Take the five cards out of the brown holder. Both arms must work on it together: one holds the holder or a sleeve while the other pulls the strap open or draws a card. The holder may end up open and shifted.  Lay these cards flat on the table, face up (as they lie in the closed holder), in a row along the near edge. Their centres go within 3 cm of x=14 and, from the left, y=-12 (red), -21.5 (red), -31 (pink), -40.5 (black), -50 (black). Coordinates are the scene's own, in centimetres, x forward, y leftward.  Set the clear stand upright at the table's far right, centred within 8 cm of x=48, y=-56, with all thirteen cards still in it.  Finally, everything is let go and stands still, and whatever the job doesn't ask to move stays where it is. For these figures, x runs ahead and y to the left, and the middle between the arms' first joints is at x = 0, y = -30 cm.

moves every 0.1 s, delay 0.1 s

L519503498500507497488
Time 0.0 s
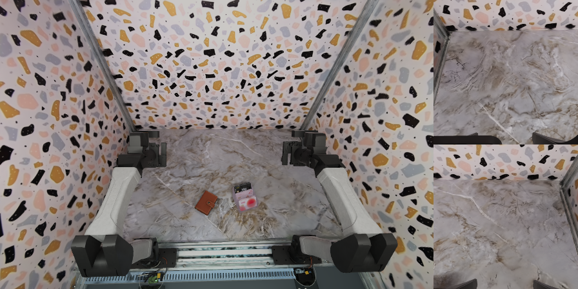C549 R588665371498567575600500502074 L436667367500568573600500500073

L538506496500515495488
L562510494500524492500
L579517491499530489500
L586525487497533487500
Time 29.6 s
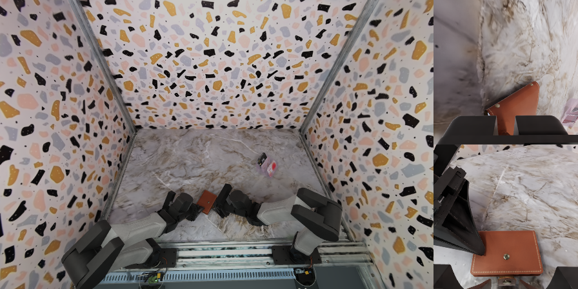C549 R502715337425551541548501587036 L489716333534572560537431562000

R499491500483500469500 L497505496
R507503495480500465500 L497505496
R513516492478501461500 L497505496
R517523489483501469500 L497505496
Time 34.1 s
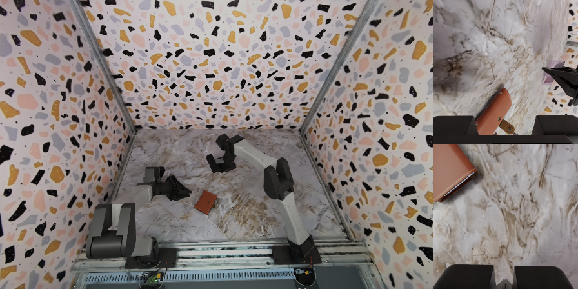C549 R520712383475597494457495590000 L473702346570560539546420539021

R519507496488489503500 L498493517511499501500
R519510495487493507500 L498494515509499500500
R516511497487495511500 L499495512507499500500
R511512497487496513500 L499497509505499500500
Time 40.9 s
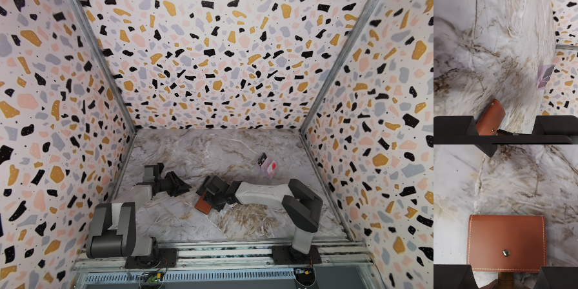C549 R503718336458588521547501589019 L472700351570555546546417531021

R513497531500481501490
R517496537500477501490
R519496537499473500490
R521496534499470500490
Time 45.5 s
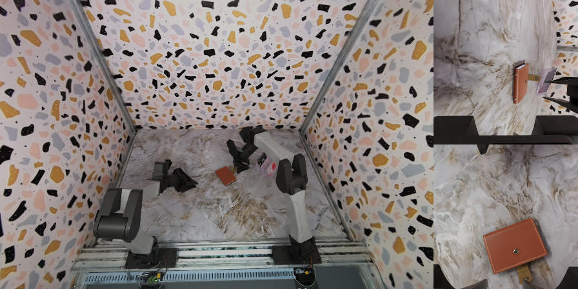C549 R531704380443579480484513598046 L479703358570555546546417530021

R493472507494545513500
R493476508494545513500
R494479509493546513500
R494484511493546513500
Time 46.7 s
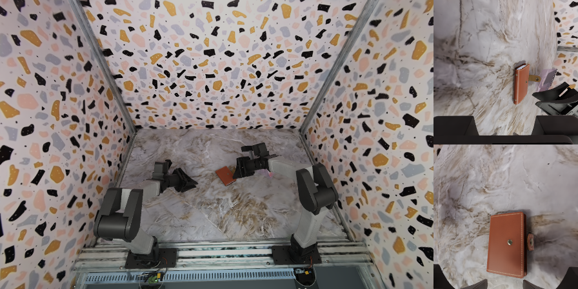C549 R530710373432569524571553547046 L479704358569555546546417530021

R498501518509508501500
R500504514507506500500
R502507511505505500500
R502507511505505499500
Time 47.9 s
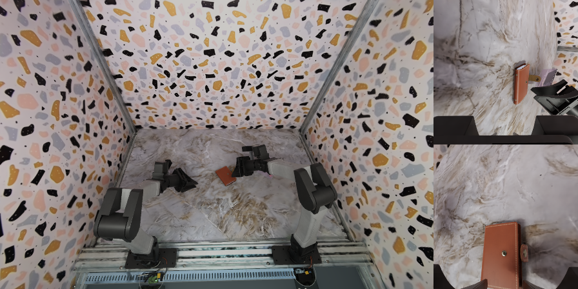C549 R530712377431565532571553546046 L479704358569555546546417530021

R502502505502503499500
R501501503
hold
hold
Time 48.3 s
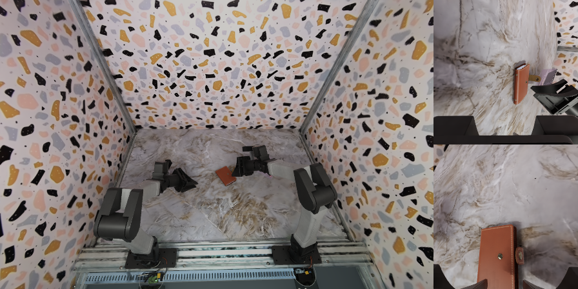C549 R530712379433565535573551545046 L479704358569555546546417530021

hold
hold
R495504502500499500485
R490509505500499500485
R487510503
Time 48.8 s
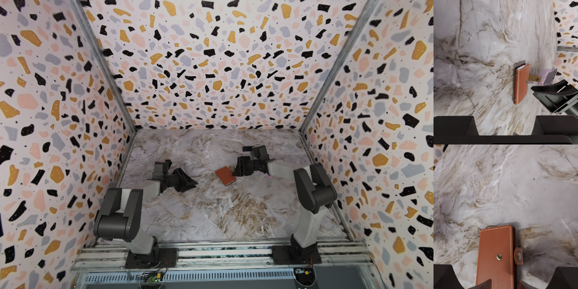C549 R530713379433565535573551545031 L479704358569555546546417530021

R485507500500499500505
R484498500
R485495500503499501500
R488494500
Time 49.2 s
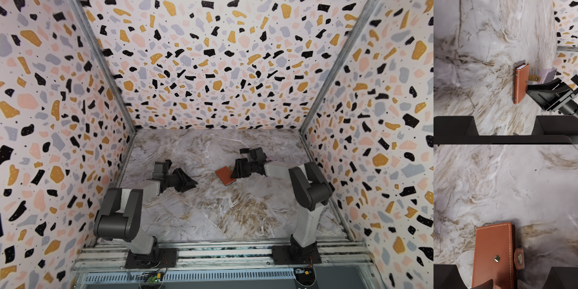C549 R527717378433566534574551544032 L479704358570555546546417530021

R490494499
R492491499501500502500
R493488499500500503500
R493483499499499505500
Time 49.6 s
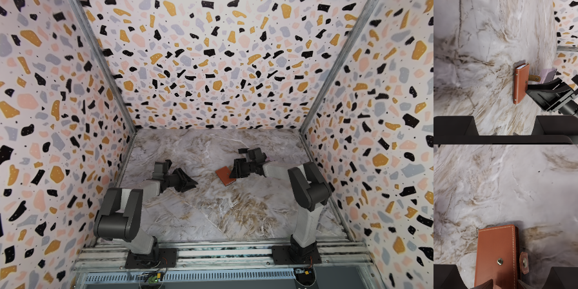C549 R526717378434567535574551543032 L479704358570555546546417530021

R493479498498499507500
R491476499497498509500
R489472499496498512500
R486468499497497510500
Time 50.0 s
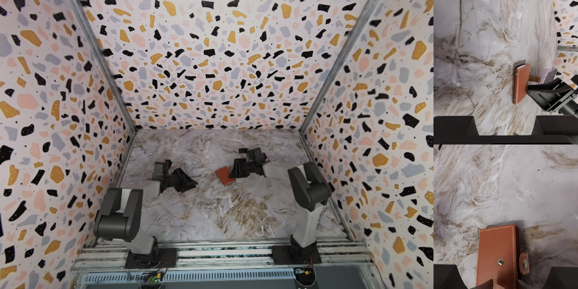C549 R525716377432566533573555540032 L479704358570555546546417531021

R484465502499497509500
R481462504500497507500
R478462502500497505500
R476465499499497504500
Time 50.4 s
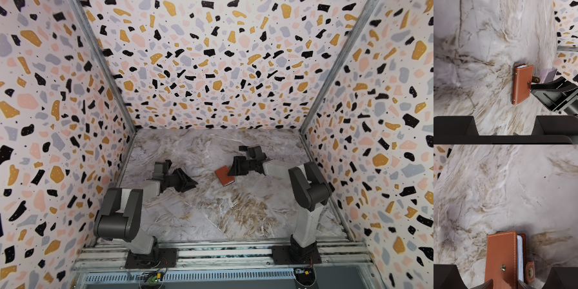C549 R522711380430562534571558539032 L479704358570555546546417531021

R473468494499496503500
R473473491499497502500
R474477490
R477481489
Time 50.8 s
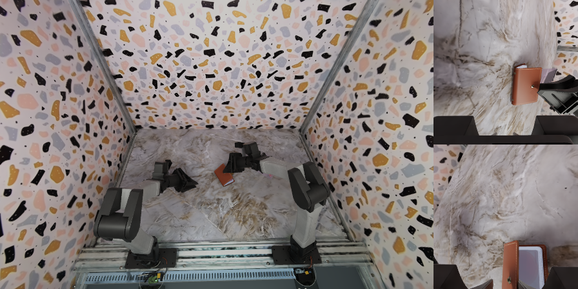C549 R515707379427560532568560541032 L479704358570555546546417531021

R479482489
R480484489
R480485490
R480488490
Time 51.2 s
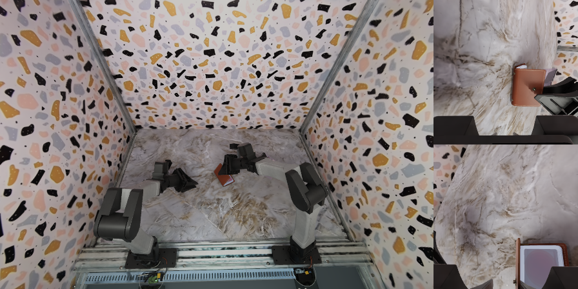C549 R510706375427561531568561541032 L479704358570555546546417531021

R479490490
R479492490
R478495490
R479500490
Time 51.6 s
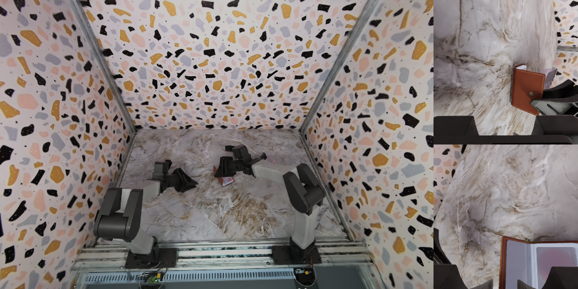C549 R503706372428562531569560540032 L479704358570555546546417531021

R480505490
R482509491
R483513491
R485516492
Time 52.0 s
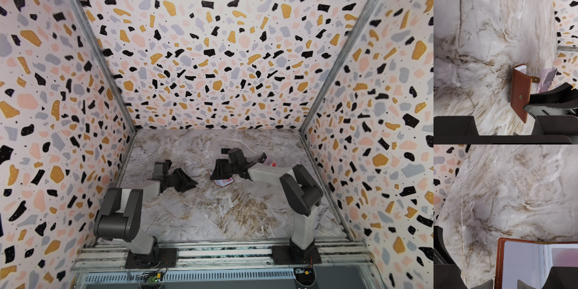C549 R499708369427561531568560541032 L479704358570555546546417531021

R486516492
R489514495
R491512496
R494499497
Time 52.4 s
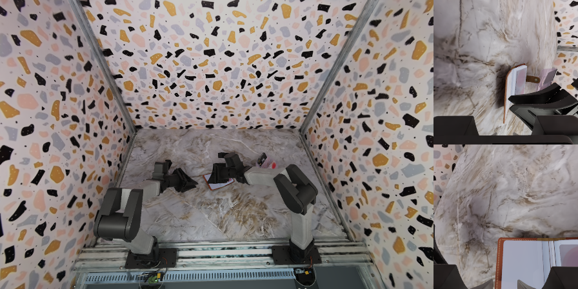C549 R496713367428561531569560541032 L479704358570555546546417531021

R496488497502499499500
R501474495503499497500
R505463492505499494500
R513452491507498491500
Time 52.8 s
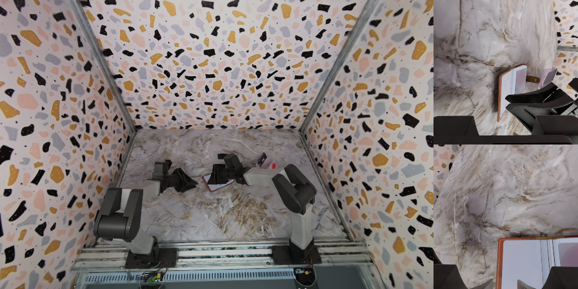C549 R496715366429563532570559539032 L479704358570555546546417531021

R519443492511497489500
R514452495510497492500
R509467496507497494500
R505483495503497495500
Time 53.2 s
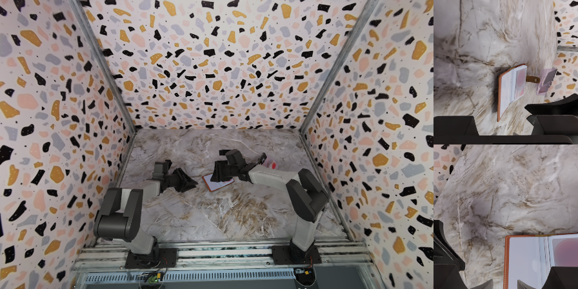C549 R500703366434565537574551543032 L479704358570555546546417531021

R503490493501497496500
R501488494501497497500
R499486495502497498500
R499485497502497499500
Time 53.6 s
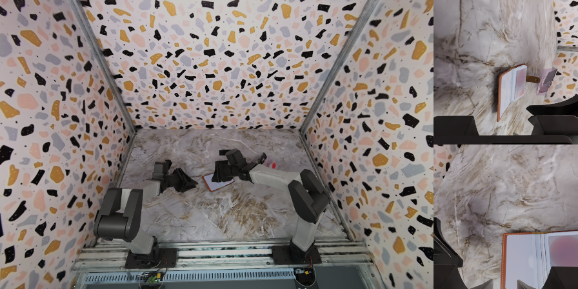C549 R502704365436568536576549543032 L479704358570555546546417531021

R499486499
R500489500
R500494500
hold
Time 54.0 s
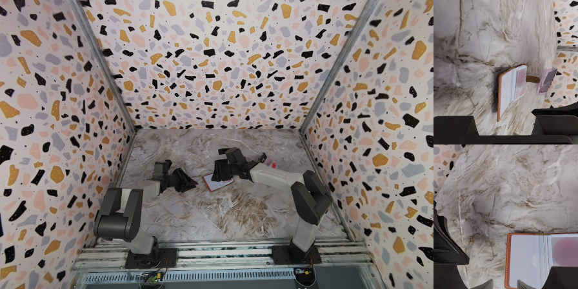C549 R501700364435567536575547546032 L479704358570555545546417531021

hold
hold
R511495506500501499492
R522488511501501498492
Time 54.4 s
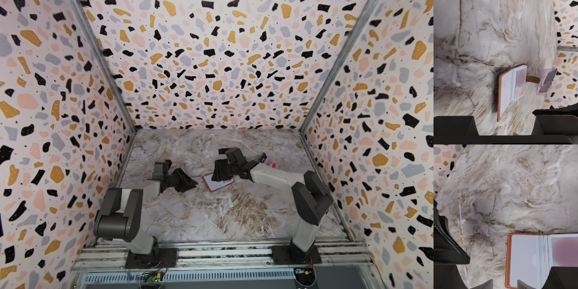C549 R502700364436568536575547546026 L479704358570555545546417531021

R539488520507503489500
R553488529512505481500
R557498532515506477500 L509498506
R559510530514507474500 L517496511500501500500
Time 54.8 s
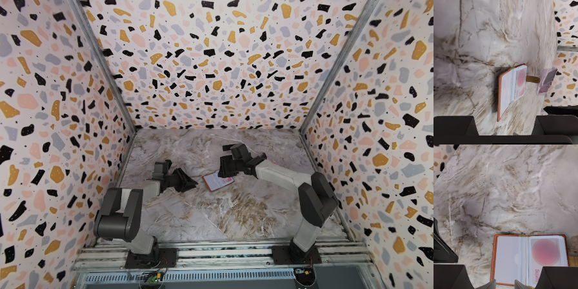C549 R512695371445571544581533548024 L480704358570556545546417531021

R551524524509505480500 L526494519
R544533518504504486500 L528490528502500501500
R532537511501502492500 L528489534504498501500
R520538506500501495500 L528489536504497501500
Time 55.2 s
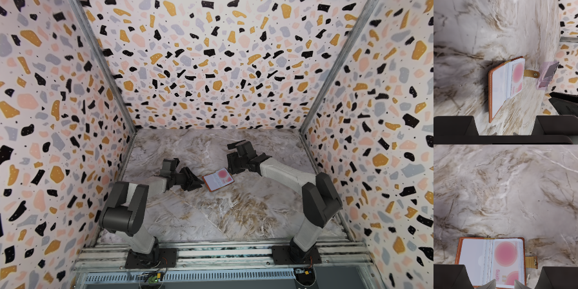C549 R524699376457574551586518547024 L489704359573556539548417530021

R508533506 L528491535504496501500
R503531508 L528492535504496501500
R502533507 L527494535504496501500
R503536506 L525497534505496500500
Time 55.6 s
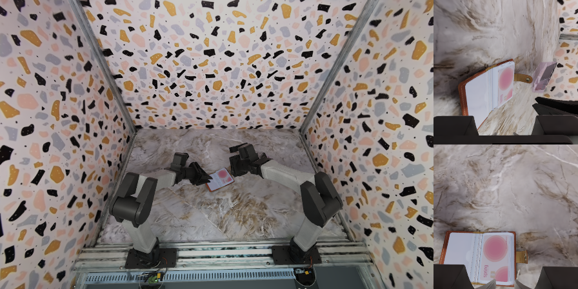C549 R526704376458574552586515548024 L500703367574557536549418529021

R504536505 L514506527505496500500
R504535504 L504513520505496500500
R504532504 L495515515504496500500
R504530504 L492514512505497500500
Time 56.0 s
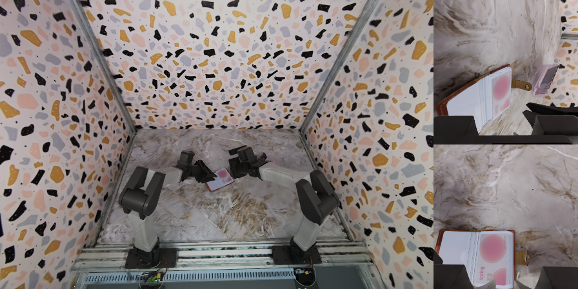C549 R526708376458575552586515548024 L504706370574557536549418529021

R504527504 L491513508505497500500
R504526503 L489514505504498500500
R505525503 L489513504504498501500
R505524502 L490510504504498500500
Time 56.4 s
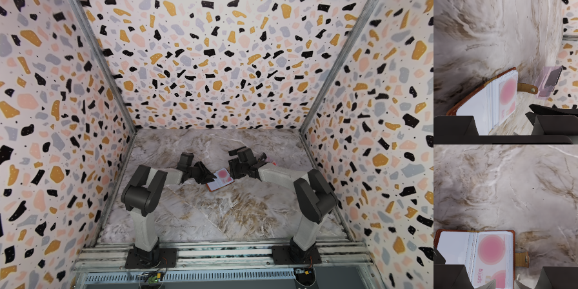C549 R526710377458574552586515548024 L502710370573557537549418529021

R505524501 L493506504504499500500
R506523501 L494503505504499500500
R506523501498502499500 L495502506504499500500
R506524501498502499500 L495502506504499500500
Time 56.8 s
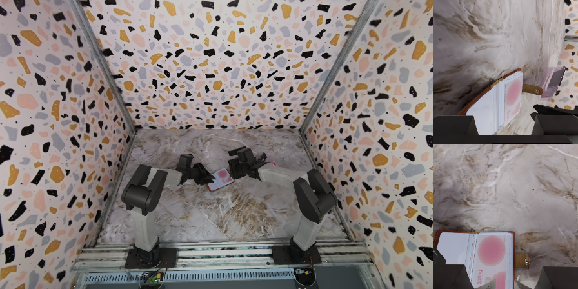C549 R526711377458574553586515548024 L502711370573557537549418529021

R506521500498502499500 L495502505503499500500
R505511502 L495502505503499500500
R501501504 L496502504
R499495505 L497502502
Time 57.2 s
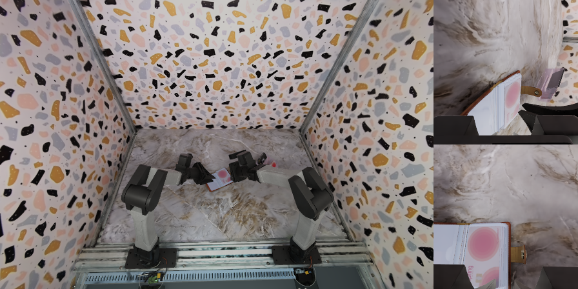C549 R528717376460576551587515547024 L501711371573556539549417527021

R499497502
R499498500
hold
hold
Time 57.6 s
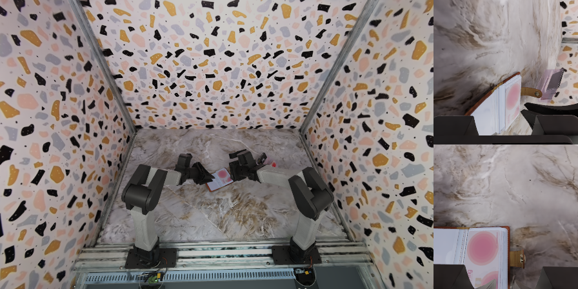C549 R527716378459575552587515547024 L501712371573556540549417526021

hold
R501499501
R501499502
R502502502
R502504501
R501506500
R501508498
R501509497
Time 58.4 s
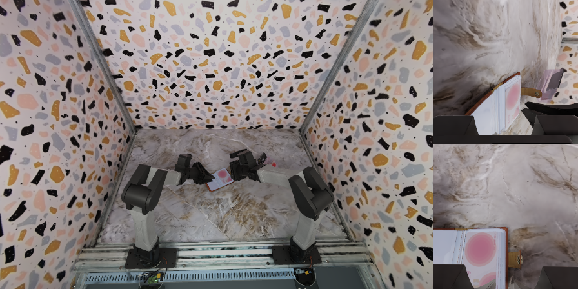C549 R528716378459574553587515546024 L501712371573556540549417526021

R501509497
R499507497
R498506497
R497506496
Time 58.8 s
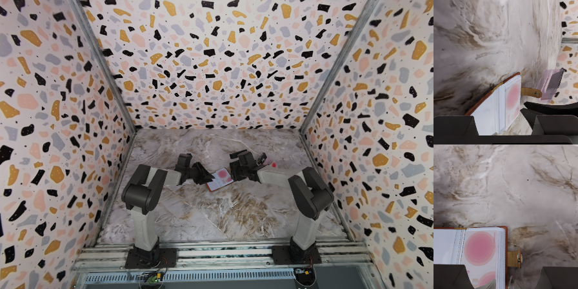C549 R528717378459574553587515546024 L501712371573556540549417526021

R496506495
R495506494500499497500
R494506494501499495500
R491505492503499491500
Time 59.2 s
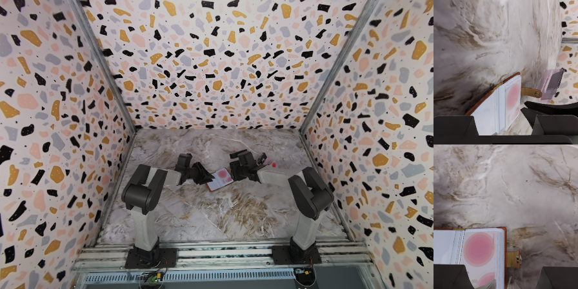C549 R528717378461574554588513546024 L501712371573556540549417526021

R489504491505498487500
R492504493504499489500
R496503496502499491500
R500504498500499494500
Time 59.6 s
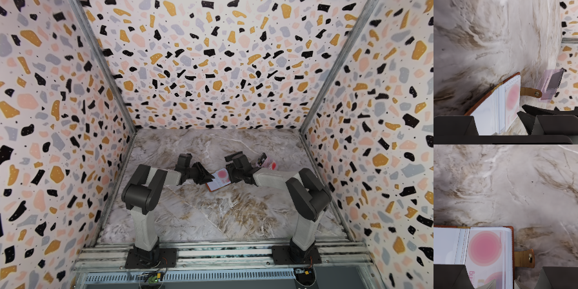C549 R525717376466574558588505546024 L501712371573556540549417526021

R500504498499499495500
R499504497498498496500
R498504497498498496500
R499504496498498497500
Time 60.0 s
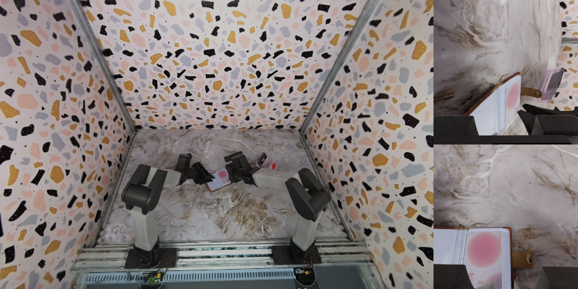C549 R526717377468574559589502546024 L501712371573556540549417526021

R499504495498498497500
R500504495498498498500
R500504495
R500504495
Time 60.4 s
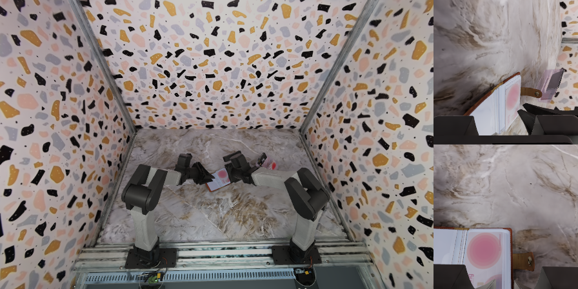C549 R525717377469575559589500547024 L501712371573556540549417526021

R500504495
R500504495
R500504495
R501501497497499501500
R501499499496499503500
R504498500495500506500
R506497502494500510500
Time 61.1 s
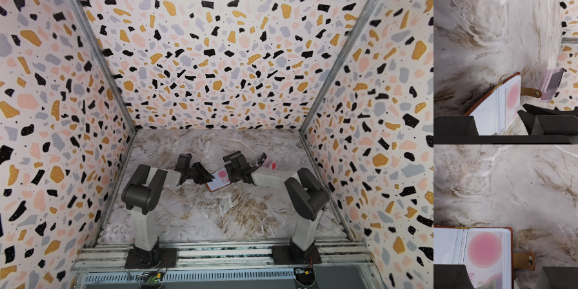C549 R525717377468575558588501547024 L501712371573556540549417526021

R507498503493500511500
R509499504494501511500
R507501503496501509500
R505503502498502507500
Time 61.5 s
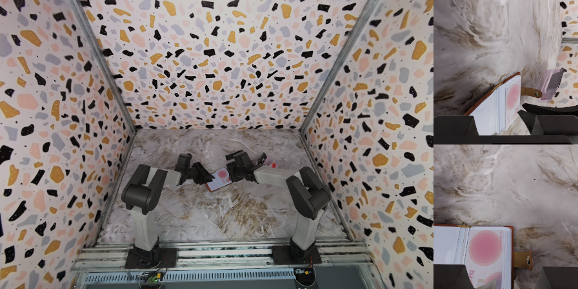C549 R526717377462576553587509549024 L501712371573556540549417526021

R505506501499502505500
R505508500500502504500
R505508500500502504500
R505507500500503504500
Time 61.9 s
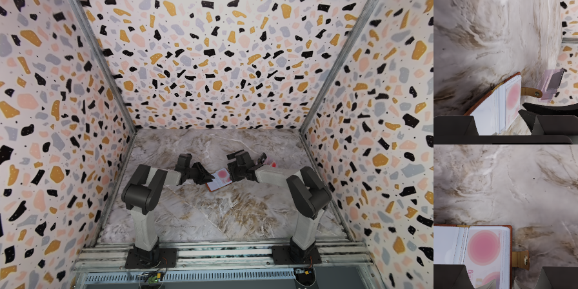C549 R526717377461576552587512549024 L501712371573556540549417527021

R504507499500503503500
R503507499500503503500
R502507498500503503500
R502507498500503503500
R500507497501503501500
R499507496502503499500
R496506495504503494500
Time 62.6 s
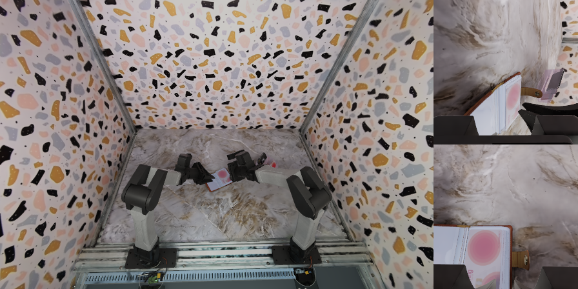C549 R526718377460576552586512549024 L501712371573556540549417527021

R494505494507503490500
R495506494505502492500
R498507496503502495500
R503507499501502497500
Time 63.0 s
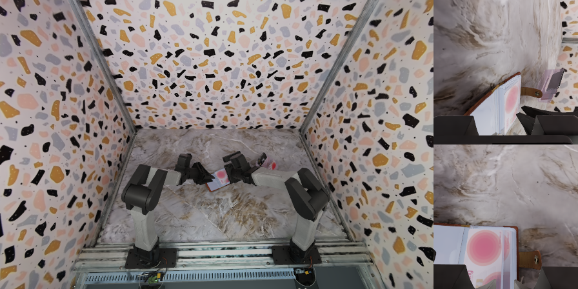C549 R523717375465575556587503550024 L501712371573556540549417527021

R507508501500503498500
R508508502500503498500
R508508502500503498500
R507507502500503498500
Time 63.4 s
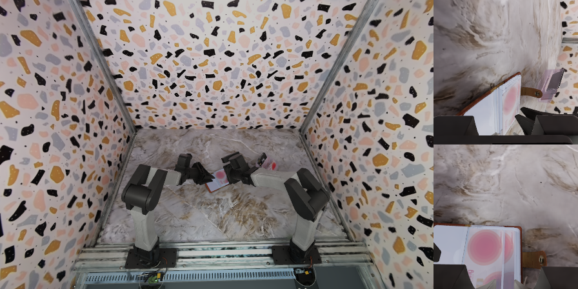C549 R523717375466575556587502550024 L501712371573556540549417527021

R507507501500503498500
R507507501500503498500
R507507501500503498500
R507507501500503498500
R507507501500503498500
R507507502500503498500
R507507502500503498500
R507507501500503498500 L506504504
R507507501500503498500 L511507507500499500500
R507507501500503498500 L513507509
R507507501500503498500 L514502514503498499500
R507507501500503498500 L516495517506498499500
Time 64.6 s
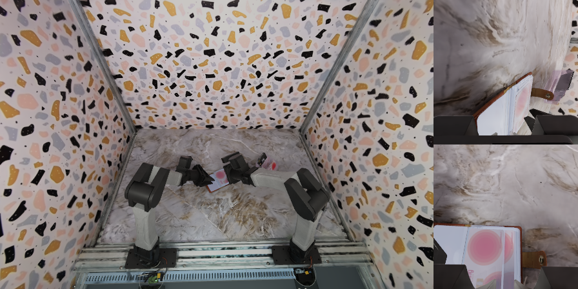C549 R523717375466575556587502550024 L501717370572559537550419531021

R507507501500503498500 L516494518507499499500
R507507501500503498500 L515495517506499499500
R507507501500503498500 L514496517505498499500
R507507501500503498500 L512496515505498500500
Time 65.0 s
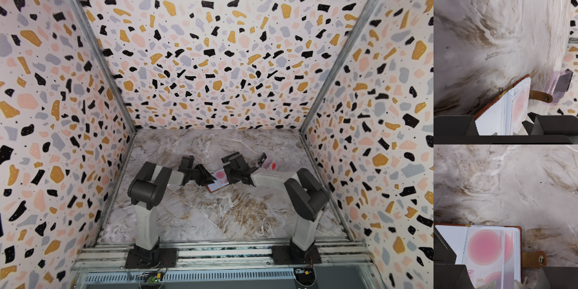C549 R523717375466575556587502550024 L504717372573557538549418530020

R507507501500503498500 L513497514505499500500
R507507501500503498500 L514497514505499500500
R507507501500503498500 L513498513505499500500
R507507501500503498500 L511498512504499501500
